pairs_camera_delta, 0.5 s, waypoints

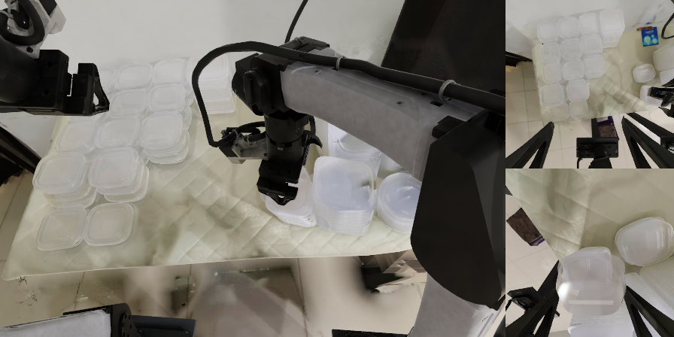R 63 21 558, 11 56 82, 29 -81 51, 85. L -252 -89 410, 6 10 99, 100 3 -6, 92. Camera 597, -5 -55 -83

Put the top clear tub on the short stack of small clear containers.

R: position x=+0 y=+3 z=+3 rotation rx=-0.6 ry=+0.1 rz=-0.1 grip=-6 | L: position x=+0 y=+0 z=+0
